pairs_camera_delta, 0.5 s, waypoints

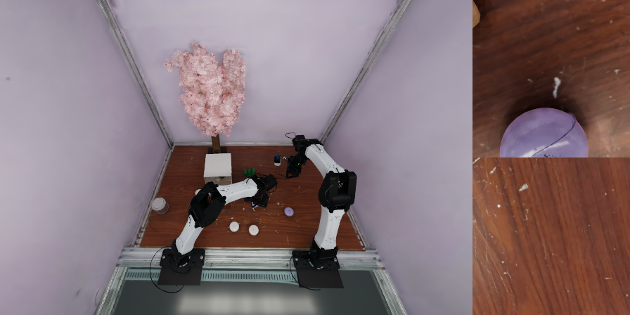R 302 87 907, -16 60 79, 30 -73 61, 54. L 111 245 880, 7 51 86, 94 26 -23, 70. Camera 876, -1 -64 -77

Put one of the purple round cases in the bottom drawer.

R: position x=+0 y=-1 z=+0 rotation rx=+0.2 ry=+0.0 rz=+0.0 grip=-1 | L: position x=-1 y=+13 z=+23 rotation rx=-0.1 ry=-0.1 rz=+0.6 grip=+1
